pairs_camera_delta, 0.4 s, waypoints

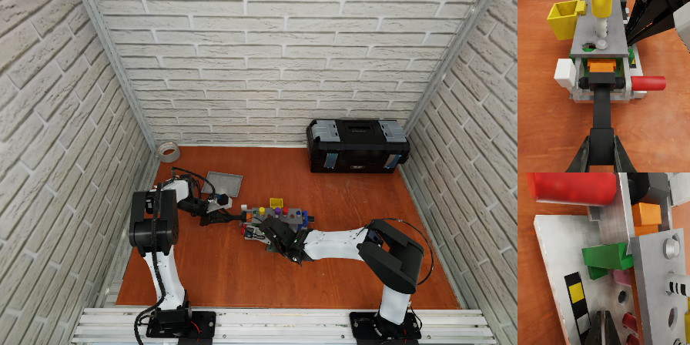R 40 213 927, -27 -4 96, 18 -98 1, 3. L -119 167 939, 80 39 46, -2 77 -64, 20. Camera 895, 1 -62 -78

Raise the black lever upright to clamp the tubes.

R: position x=+9 y=+14 z=+7 rotation rx=-1.7 ry=+1.2 rz=-1.3 grip=-1 | L: position x=+6 y=-16 z=-20 rotation rx=+0.9 ry=-3.0 rz=+2.6 grip=-11
